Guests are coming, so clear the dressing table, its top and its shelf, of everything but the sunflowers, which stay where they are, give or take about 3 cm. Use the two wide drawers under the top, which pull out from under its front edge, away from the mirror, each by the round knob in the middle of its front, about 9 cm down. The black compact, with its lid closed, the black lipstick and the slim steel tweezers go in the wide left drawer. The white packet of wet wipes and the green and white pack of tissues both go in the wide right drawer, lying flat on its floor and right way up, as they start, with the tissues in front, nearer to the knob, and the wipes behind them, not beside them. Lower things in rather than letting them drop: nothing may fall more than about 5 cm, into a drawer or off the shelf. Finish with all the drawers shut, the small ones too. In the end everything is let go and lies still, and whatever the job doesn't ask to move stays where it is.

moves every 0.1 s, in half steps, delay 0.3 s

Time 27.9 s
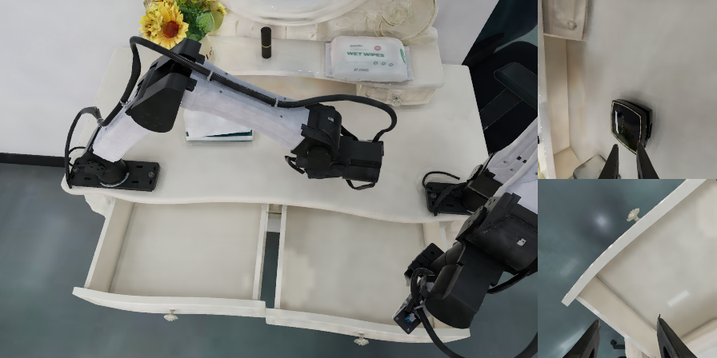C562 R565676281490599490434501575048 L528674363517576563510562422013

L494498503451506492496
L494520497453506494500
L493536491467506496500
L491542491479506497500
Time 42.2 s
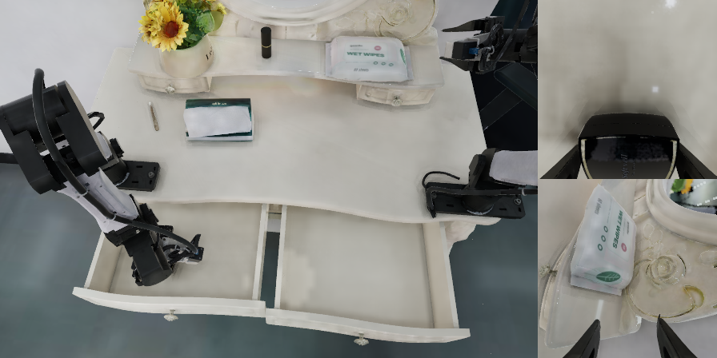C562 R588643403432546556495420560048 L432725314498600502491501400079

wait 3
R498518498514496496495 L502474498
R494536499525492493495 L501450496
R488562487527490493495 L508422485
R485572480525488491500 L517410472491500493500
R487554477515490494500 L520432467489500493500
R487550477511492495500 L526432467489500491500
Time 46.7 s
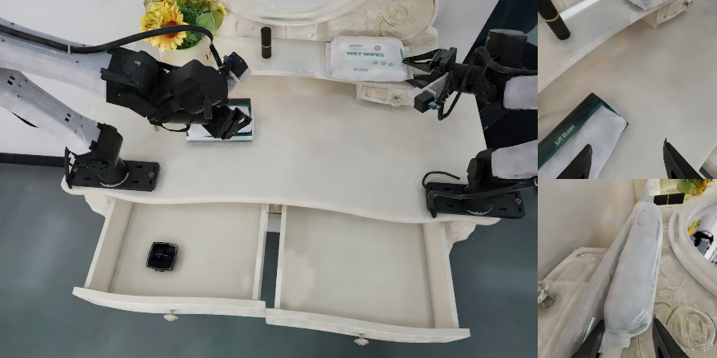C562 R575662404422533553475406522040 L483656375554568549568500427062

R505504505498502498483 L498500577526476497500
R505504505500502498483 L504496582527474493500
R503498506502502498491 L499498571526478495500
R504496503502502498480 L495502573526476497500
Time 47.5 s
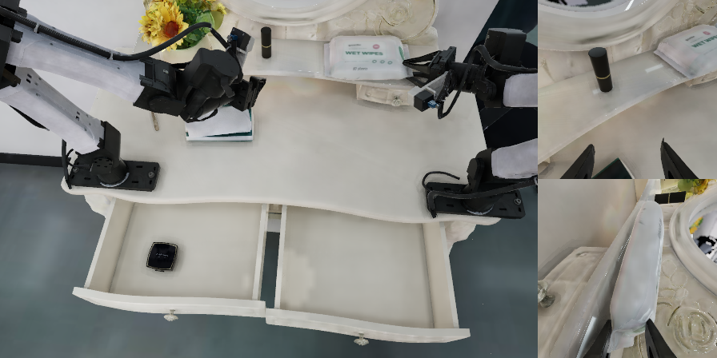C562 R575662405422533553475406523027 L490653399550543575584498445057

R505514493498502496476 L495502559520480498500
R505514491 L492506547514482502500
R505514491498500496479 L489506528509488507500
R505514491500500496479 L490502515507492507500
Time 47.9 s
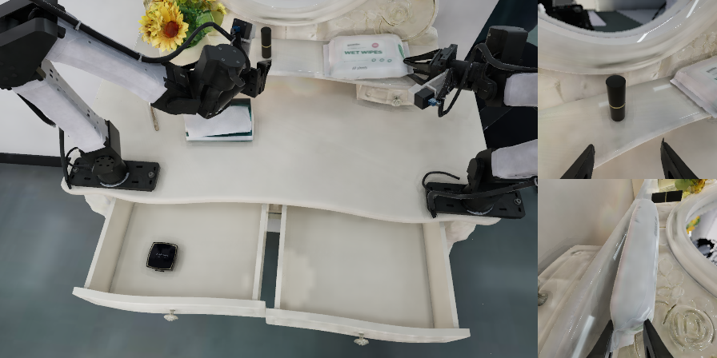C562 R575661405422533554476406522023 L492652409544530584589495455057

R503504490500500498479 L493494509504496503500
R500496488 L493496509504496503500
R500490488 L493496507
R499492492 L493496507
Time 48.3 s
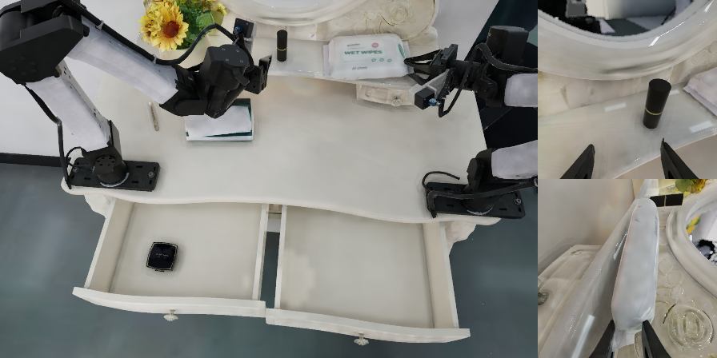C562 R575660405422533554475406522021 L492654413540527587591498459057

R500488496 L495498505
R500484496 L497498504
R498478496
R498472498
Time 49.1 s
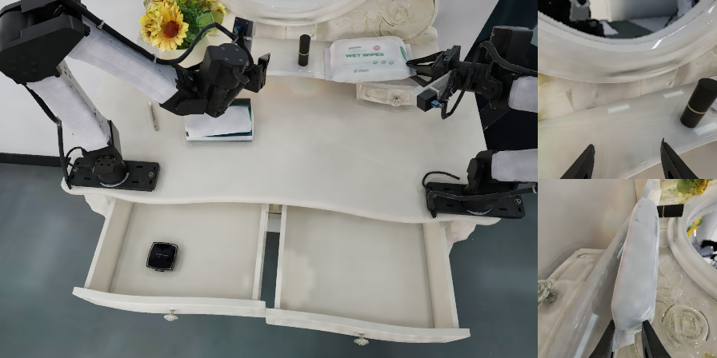C562 R575659402424536554474407525021 L491653414538526589592500460057

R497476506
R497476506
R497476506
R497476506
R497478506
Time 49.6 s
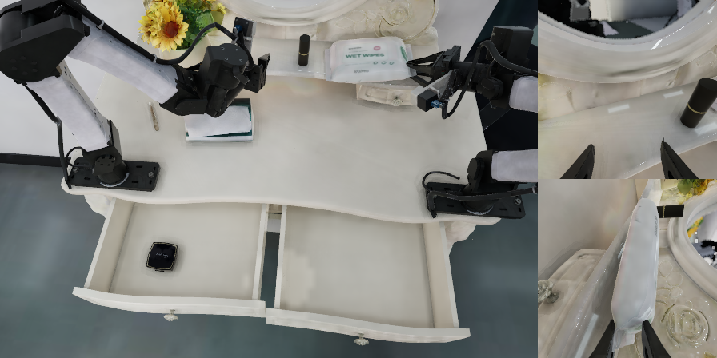C562 R575659402424536553473407525021 L491653414538526589592500460057

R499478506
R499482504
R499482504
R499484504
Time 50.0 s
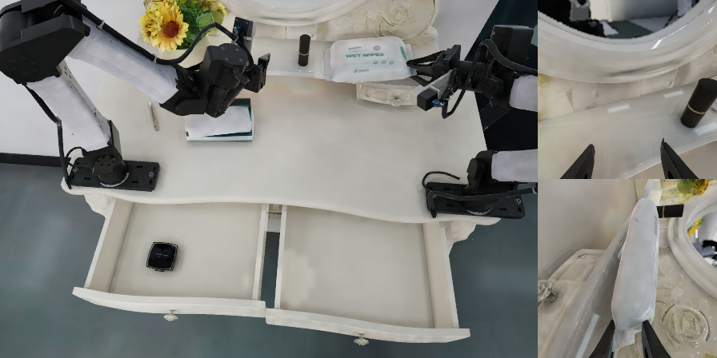C562 R575659402424536553474407526021 L491653414538526589592500460057

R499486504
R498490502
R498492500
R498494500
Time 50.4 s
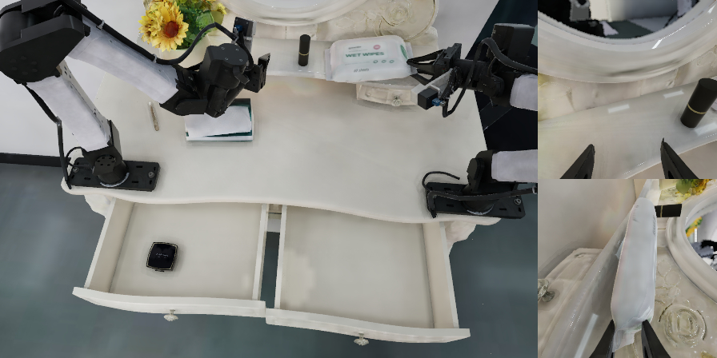C562 R575658402424536554474407525021 L491653414538526589592500460057

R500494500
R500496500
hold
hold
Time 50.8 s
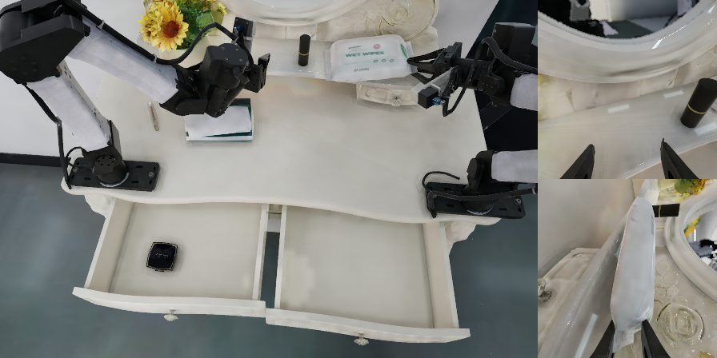C562 R575657402423535554474407525021 L491653414538526589592500460057

R500508502 L529500490498508500500
R499518504 L558500481498514500500
R500524504 L568496477500516498500
R500538500494498501490 L581490470500520496495
R500548496492498501490 L588490465500524496495
R499550492490498501490 L583488468500522496500
R502546488488500500490 L577492484502518498500
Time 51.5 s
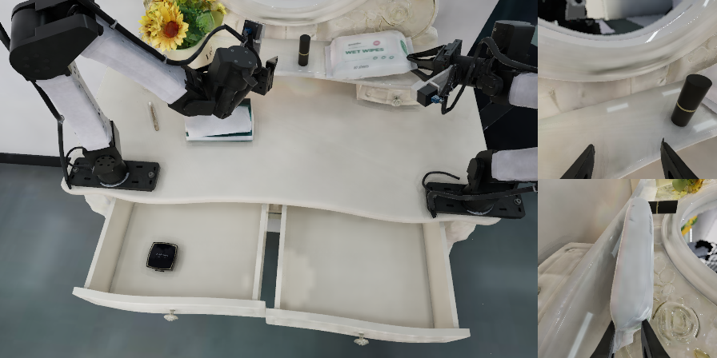C562 R575657405423533555474406521020 L496655413541527587591501458056

R504544485488502498490 L573494501502514498500
R504542485488502498490 L557494501500512498500
R504542485488502498490 L536490496500510498500
R502544486487504496500 L521486493502508498500
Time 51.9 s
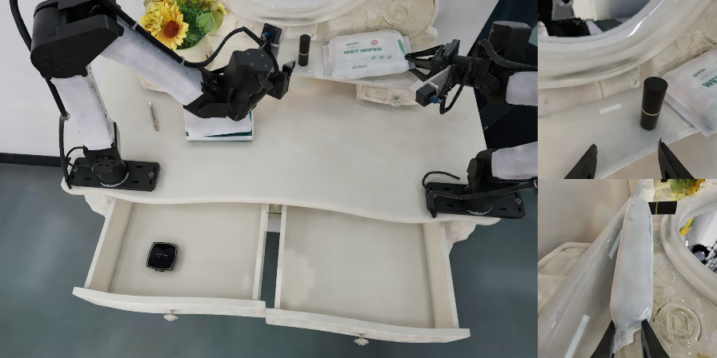C562 R575658406422531554475405519020 L507655411547527584587500451053

R502546488485504496508 L517486494
R503544490485504496526 L526492511
R505540491485504496525 L536496528
R501522494492502497509 L539502541
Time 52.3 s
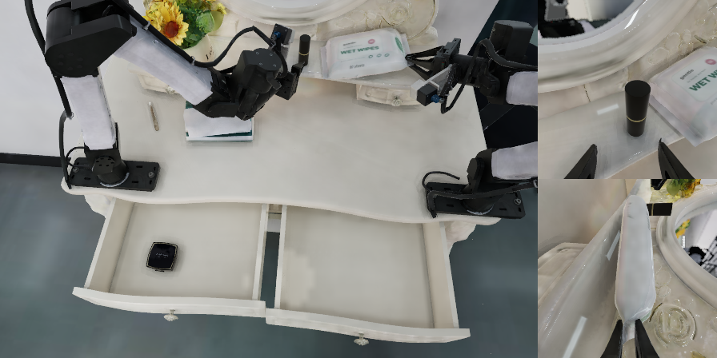C562 R574657406421529554476404517010 L511656411550527582586500448053

R499516492 L538506544
R503514492 L535500536
R509514491 L532496530
R515514490 L524492517
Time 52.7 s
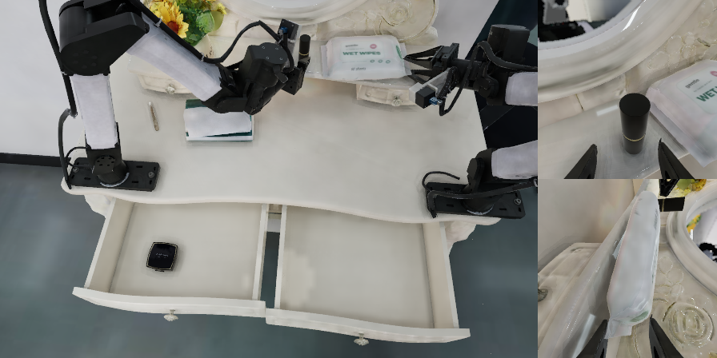C562 R575660405423533554475406523035 L515657416550527582585500448053

R519512490 L517494508
R511508489 L512496500
R503506490 L510496501
R499506490 L508494501500502498460
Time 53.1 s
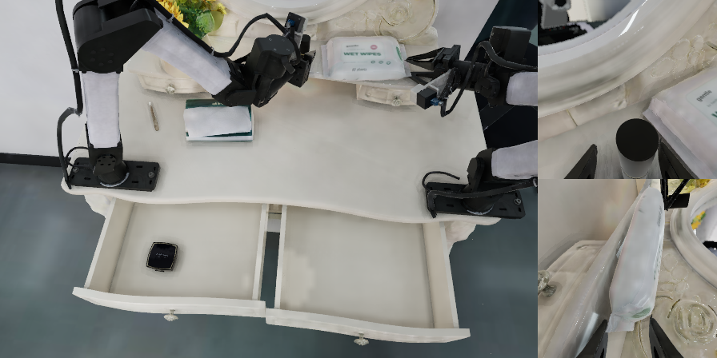C562 R577662405424535555475406525035 L518657421550527582585500448053

R499506490 L508494501500502498460
R499506492 L506496501500502500470
R499506492 L504498501500500500475
R499506494 L502498500500500500475
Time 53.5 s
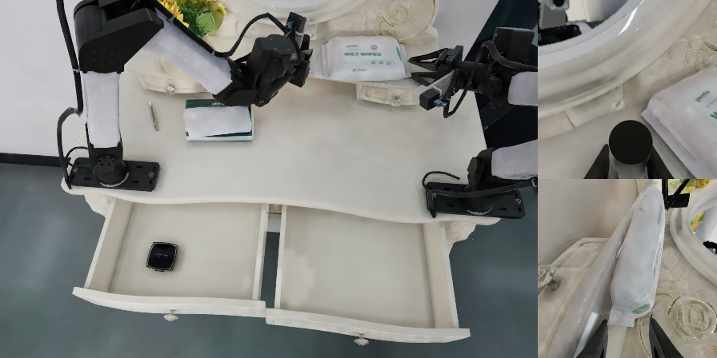C562 R578662405424535554475406524035 L519657420551527582585500447028

R499506494 L500500500500500500475
R499506494
R500506496
R500506496
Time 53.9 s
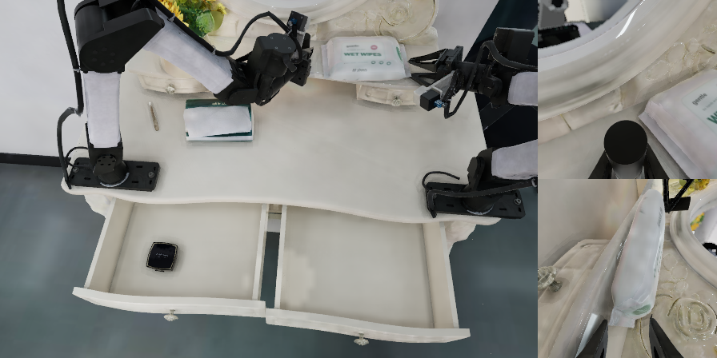C562 R578662404423534554475406524035 L520656421552526582585500447025

R500504498
L495482495
L493466491
L495458489
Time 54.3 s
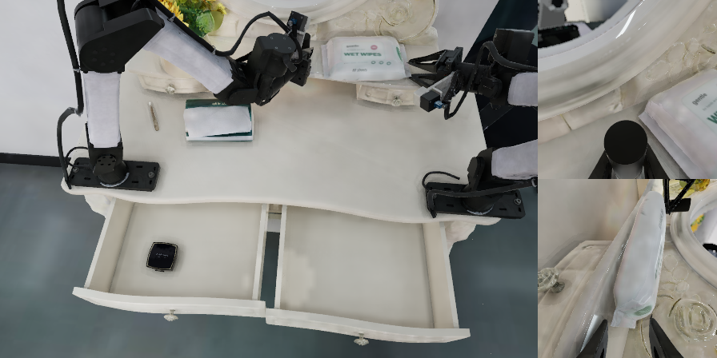C562 R578662404423535553475406524035 L520656421552526582585500447025

L490454481
L487452477503500492490
L485452474503500492490
L482464470501498494490
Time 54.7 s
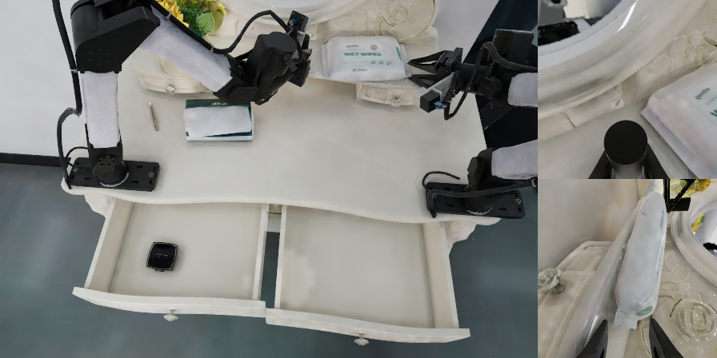C562 R578662404423535553475406524035 L519657420550530581585502447025

L478476472
L475482475
L473482477
L473480477501496494490
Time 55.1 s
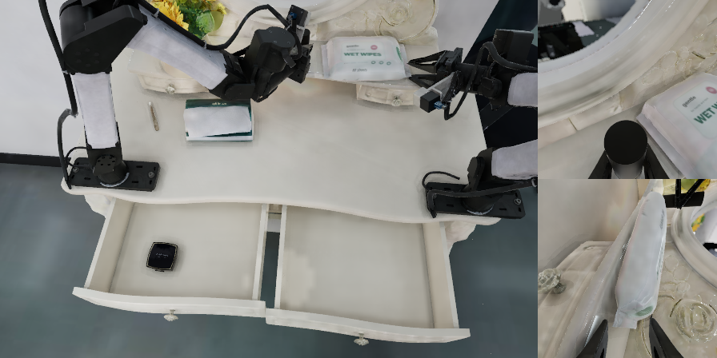C562 R578662404423535553475406524035 L519652418552528581584501446025

L477482481499496494490
L480486484
L482488488499496494490
L482488488501498494490
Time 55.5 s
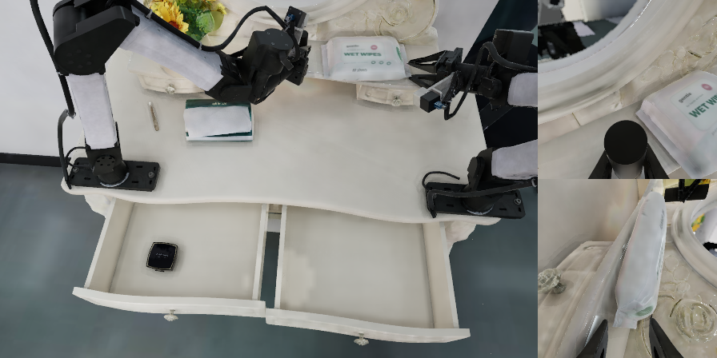C562 R578662404423535553475406524035 L518651416552528581584502446025

L482488488
L484486488
L489484493
L494490497
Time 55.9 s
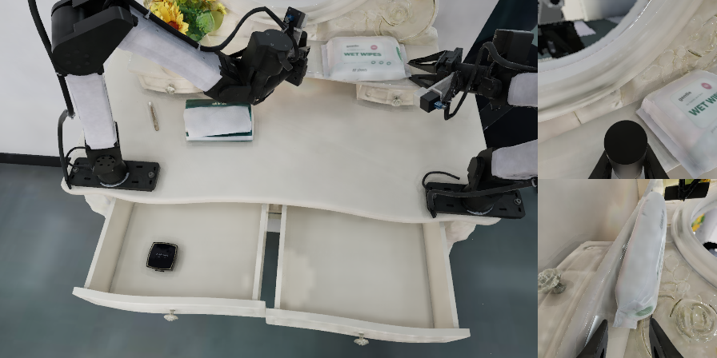C562 R578662404423535553475406524035 L517651415551528581584502446025

L496500499
hold
hold
hold
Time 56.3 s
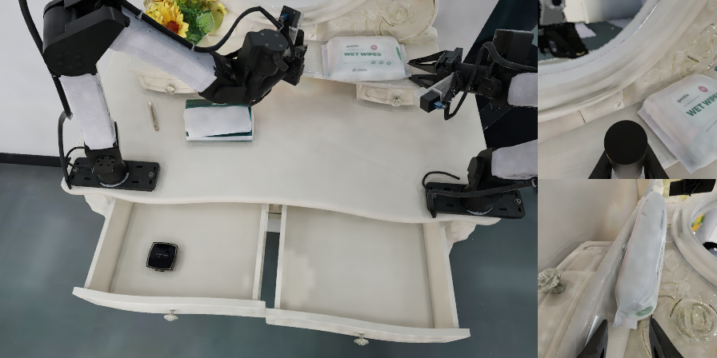C562 R578662404423535553475406524035 L515649414552527581584500447025

hold
R498500500 L487502473493506511490
R494500503 L471506447489512522490
R492500503 L470498441488514520490
R490500503 L474490437488518518490
R488502503498498500500 L471502431487520522490
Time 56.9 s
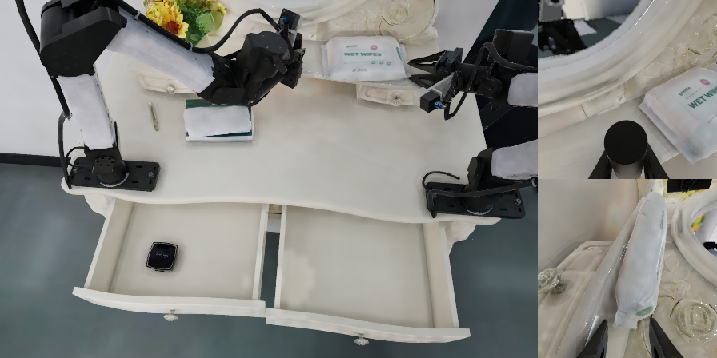C562 R578662404423535553475406524035 L513651412551531580584504446025

R486502502 L476506435486520520490
R490502501 L475504433486520520490
R492500503 L471508429483520524490
R492500503 L478504434484518520490
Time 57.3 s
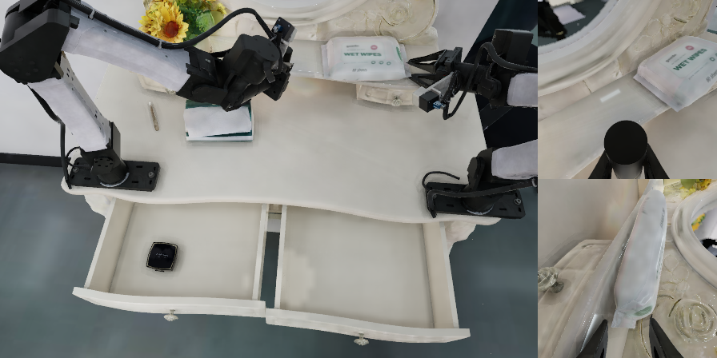C562 R578662404423535554474406523035 L507650401552543574578512438025

R492500503 L482496434484518516490
R492500503 L483490430484518518490
R496500502 L490482435483516512490
L494476434483516510490
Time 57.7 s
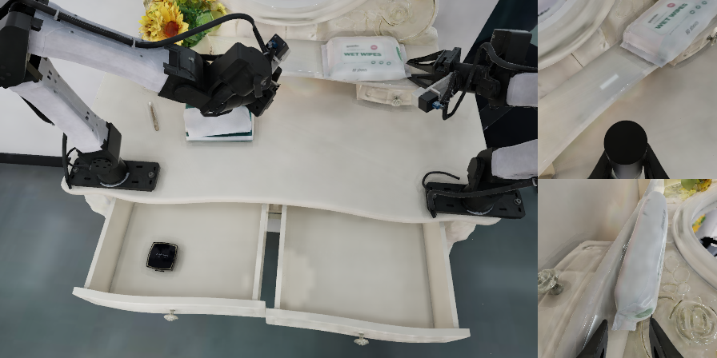C562 R577663404423535554474406523035 L500654390549558565568521430025

L485482429482516514490
L490486435483516512490
R500500502500500500487 L490488433481516512490
R500500502500500500487 L483494430480516517490
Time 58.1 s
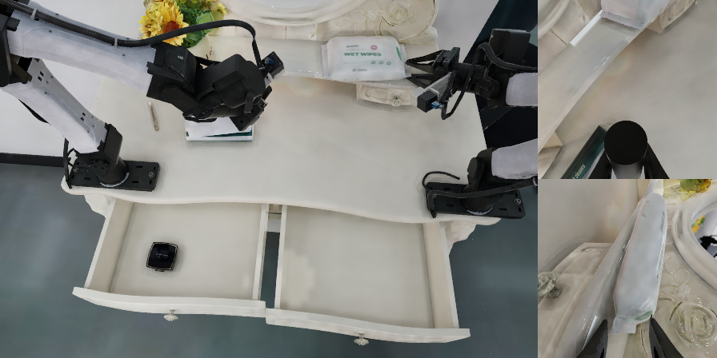C562 R577663404423535553474406524035 L493656379544570556558526423025

R500496502500500500494 L486494433482514514490
R500492500502500500487 L485496431480514515490
R500492500502500500487 L479500426480516519490
R498490500504498501494 L484502434480514519490
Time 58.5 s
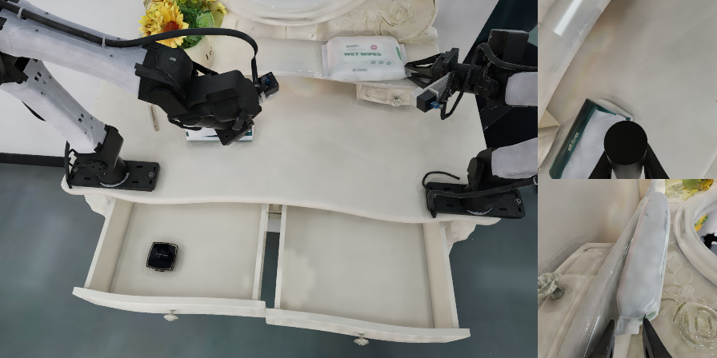C562 R577663404423536553474407525023 L487657368539579547546528416025

R498488502504498501489 L481508430480514521490
R498488500504498501490 L477516426479514525490
R500490502504500500493 L479520430481514525490
R502500502500502500495 L477526430481514525490
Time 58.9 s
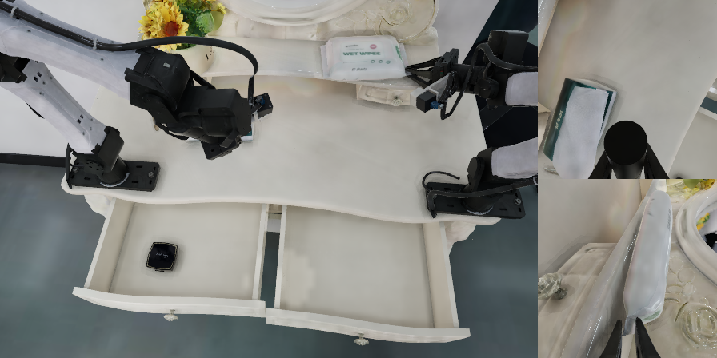C562 R577664404423536553474407526009 L481659358532587538535527410025

R502500502 L473528427479516527490
L473526433481514527490
R502492500 L469530429482514531490
R502484498 L467532426480514531490
